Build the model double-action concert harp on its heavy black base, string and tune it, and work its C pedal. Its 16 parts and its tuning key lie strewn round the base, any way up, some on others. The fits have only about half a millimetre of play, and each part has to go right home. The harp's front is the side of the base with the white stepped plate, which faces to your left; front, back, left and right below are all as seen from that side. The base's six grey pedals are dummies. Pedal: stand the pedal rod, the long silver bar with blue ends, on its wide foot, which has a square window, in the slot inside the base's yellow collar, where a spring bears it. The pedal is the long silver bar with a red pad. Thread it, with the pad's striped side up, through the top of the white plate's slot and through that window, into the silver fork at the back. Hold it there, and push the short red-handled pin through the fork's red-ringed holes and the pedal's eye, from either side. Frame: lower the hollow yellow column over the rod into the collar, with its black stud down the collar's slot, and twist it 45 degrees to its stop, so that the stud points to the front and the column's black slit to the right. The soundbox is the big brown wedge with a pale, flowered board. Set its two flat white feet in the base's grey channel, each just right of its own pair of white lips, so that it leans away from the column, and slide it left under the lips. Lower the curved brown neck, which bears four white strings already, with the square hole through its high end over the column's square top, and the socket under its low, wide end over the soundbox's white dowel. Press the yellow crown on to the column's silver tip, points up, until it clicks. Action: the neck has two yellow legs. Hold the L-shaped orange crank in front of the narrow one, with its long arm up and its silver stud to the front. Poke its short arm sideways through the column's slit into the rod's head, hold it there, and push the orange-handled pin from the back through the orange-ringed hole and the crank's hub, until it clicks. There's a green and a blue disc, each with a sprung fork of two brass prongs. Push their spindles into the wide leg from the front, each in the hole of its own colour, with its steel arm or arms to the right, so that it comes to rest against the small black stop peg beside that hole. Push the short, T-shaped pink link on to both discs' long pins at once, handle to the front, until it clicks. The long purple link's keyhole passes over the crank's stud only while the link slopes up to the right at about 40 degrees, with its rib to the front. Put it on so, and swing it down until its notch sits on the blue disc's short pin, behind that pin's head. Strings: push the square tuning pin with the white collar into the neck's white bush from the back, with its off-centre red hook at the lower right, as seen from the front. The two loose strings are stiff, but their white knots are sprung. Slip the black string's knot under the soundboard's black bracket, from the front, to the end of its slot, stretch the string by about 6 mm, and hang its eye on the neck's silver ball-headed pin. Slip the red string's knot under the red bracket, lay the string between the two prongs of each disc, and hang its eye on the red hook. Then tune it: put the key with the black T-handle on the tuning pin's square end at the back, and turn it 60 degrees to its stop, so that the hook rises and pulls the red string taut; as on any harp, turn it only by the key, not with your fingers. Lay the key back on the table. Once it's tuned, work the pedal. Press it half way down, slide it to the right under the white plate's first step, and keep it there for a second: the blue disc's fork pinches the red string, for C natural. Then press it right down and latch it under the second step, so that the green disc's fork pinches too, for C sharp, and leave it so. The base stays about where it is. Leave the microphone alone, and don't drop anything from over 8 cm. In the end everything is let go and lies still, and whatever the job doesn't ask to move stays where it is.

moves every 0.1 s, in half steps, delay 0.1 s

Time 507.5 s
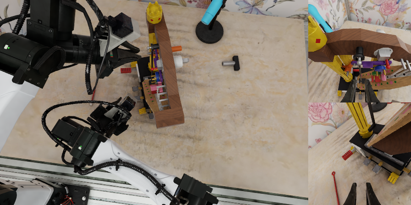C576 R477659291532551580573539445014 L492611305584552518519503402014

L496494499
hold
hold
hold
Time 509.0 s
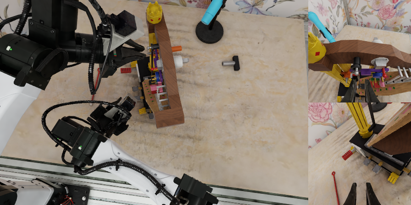C576 R477659291532551580573539445014 L496608305586548518518504402014

L525550519493496505500
L523550519493496505500
L523550521493496505500
L527552519493496505500
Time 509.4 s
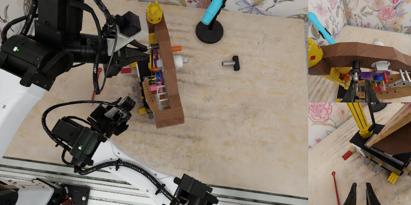C576 R477659291532551580573539445014 L498609305586548518518504402014

L522552517491496507500
L520548515491496507500
L516544516493496507500
L514540514493496505500
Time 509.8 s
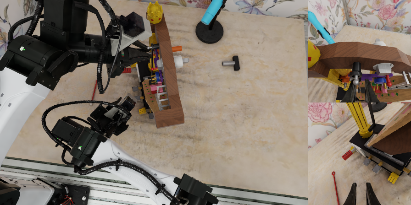C576 R477659291532551580573539445014 L499610306586548517518503402014

L514538514493496505500
L514538514495496505500
L512536513495496505500
L505526509497496504500
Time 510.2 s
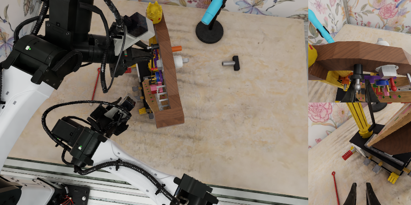C576 R477659291532551580573539445014 L501614307585550517519501402014

L501510506
hold
hold
hold
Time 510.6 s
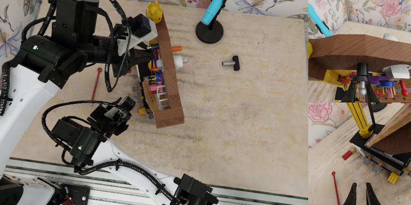C576 R477659291532551580573539445014 L501615308584551518521501402014

hold
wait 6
L499498496500502500486
L499498496500502500486
hold
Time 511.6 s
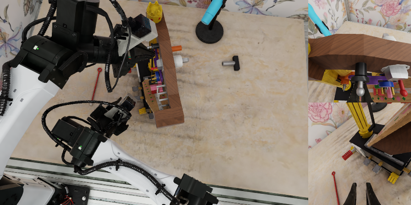C576 R477659291532551580573539445014 L501615308584551518520501402003

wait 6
L496498503
L492498503500498498497
L492496503
L494496501499500496497
L496496499
L494496499501500494497
L494496499
L496496499
L498496500
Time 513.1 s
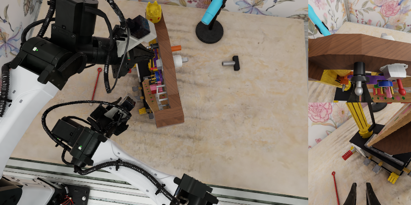C576 R477659291532552580573539445014 L501616308585550518520501402003

L498496500
L498496500
L498496500
L500496500
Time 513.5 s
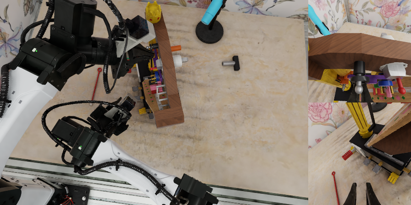C576 R477659291532552580573539445014 L500616307585549518520501402003

L500496500
L500496500
L500496500
L500496502
L500496500
hold
L500496502
L498496502
L498496502500500498514
L498496502500500498511
L500496502500500498508
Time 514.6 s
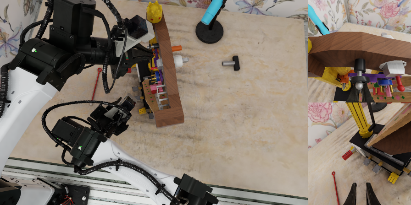C576 R477659291532552580573539445014 L500615308586549518520501402010

hold
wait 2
L488496498
L477490495
L467484492
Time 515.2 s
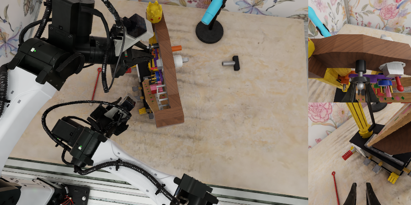C576 R477659291532552580573539445014 L500615308586548518520500402014

L464480489
L470478484
L478480485
L482484484
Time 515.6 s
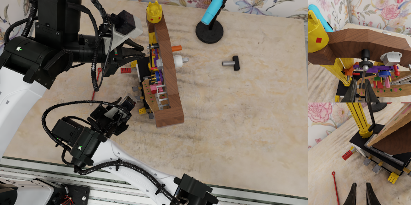C576 R477659291532552580573539445014 L494612308586548519522499402014

L482486486
L482486486
L482482488
L484482488
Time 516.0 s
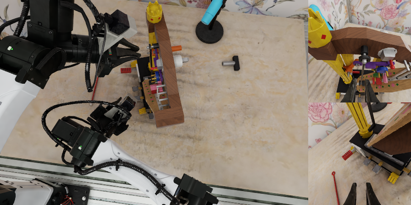C576 R477659291532552580573539445014 L492612307586548518522499402014

L488486487
L492490489
L497494490
L497494492
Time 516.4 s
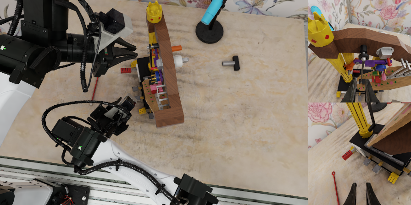C576 R477659291532552580573539445014 L491610307586548518521499402014

L497494492
L497494492
L497494494
L499494496
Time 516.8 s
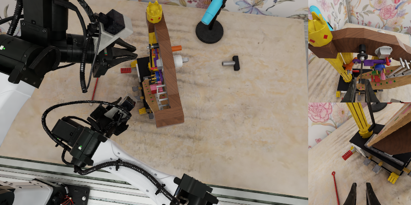C576 R477659291532552580573539445014 L490610306586548518521499402014

L500496498
hold
hold
hold
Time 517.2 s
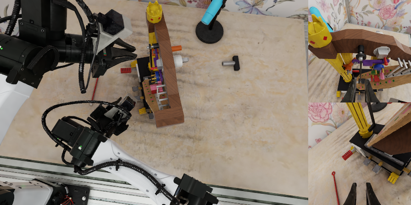C576 R477659291532552579574539445014 L490609306586548518520500402014

hold
R503488494496496497500
R504476487491490493500
R508462481487484490500 L495512505493494505500
R513444478483480490500 L487522510487490508500
R514428472481474490500 L476542515478482515500
R516420468478468489500 L467562525468472520500
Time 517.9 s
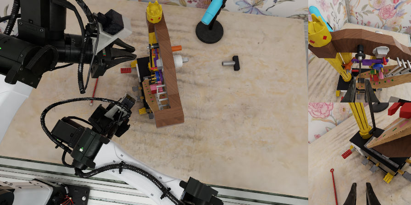C576 R478655289529555578578533447014 L490609305585549518521499402014

R515418462476462489500 L462580531461466523500
R515418462475458491500 L460592536457464526500
R508444471479466493500 L468582532464470521500
R506450471481466494500 L464584531465468523500
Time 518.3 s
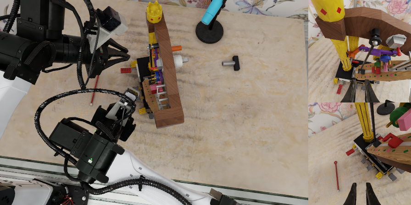C576 R481641284518562576587527458014 L485616308579558520533488406014

R504456471481466496500 L460586530463466525500
R506448467482462498500 L454598532459462528512
R503430465484458504500 L448608535456460530512
R506424469487458508500 L446610531458460534507
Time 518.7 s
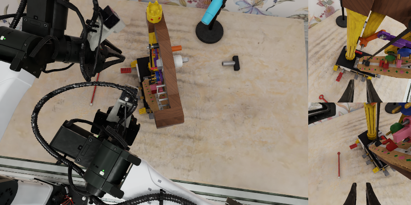C576 R482633280506568573593522471014 L480624311570568521547478414022

R506424471489458511500 L443606530458460536500
R510428472488456516500 L441602526460460536500
R513430474487456520500 L441600524461460538500
R519424475487454526500 L440598520463460537500
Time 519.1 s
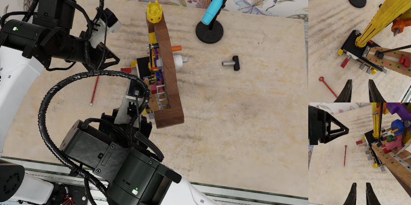C576 R486621275489573568596526487014 L473636315557580520564472428025

R521422477490452530500 L442596518465460539500
R511442478493460525500 L453578510472468532500
R513446480497458523500 L451578511472468532500
R520450481499454520500 L449578511472466532500
